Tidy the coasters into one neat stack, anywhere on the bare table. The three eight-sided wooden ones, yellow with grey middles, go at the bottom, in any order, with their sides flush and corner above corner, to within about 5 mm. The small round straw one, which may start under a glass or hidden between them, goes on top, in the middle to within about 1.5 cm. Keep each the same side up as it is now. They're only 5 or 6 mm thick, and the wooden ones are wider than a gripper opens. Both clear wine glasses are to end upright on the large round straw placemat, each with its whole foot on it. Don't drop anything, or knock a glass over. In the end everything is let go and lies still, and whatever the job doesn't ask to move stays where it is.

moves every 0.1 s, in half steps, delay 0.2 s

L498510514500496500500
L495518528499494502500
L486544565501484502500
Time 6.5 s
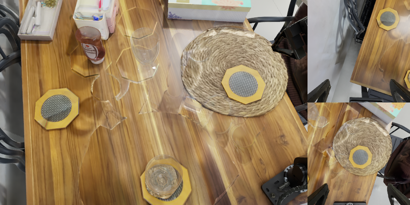C566 R574610335480590540587497550094 L417610246475587542586500551093

L477568593501474504500
L465584619502464507494
L456584631505456512494
R502516507496508501500 L451580636510450515493
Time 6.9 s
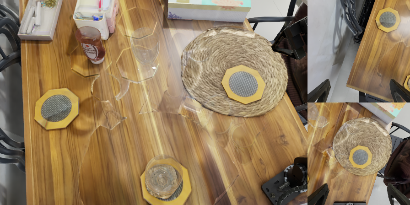C566 R574610335480590540587497550094 L418618256474589539584501554092

R504532516489514503500 L451576636514450518500
R511576534476534504500 L451576636516450519495
R517612552465550507500 L451576634516450519500
R521640568459566507500 L450572638519450520495
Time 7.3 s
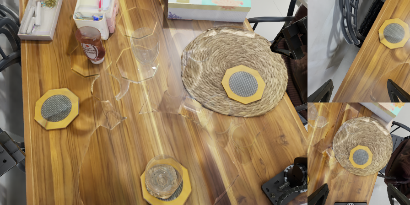C566 R574612336481590538588499547094 L414634277465588532574505567084

R521646576459576505500 L451562640521452522500
R520644578462580502500 L452560638523452523495
R522642579465584499500 L455562635521454522500
R526644578467586493500 L458568632521454522494
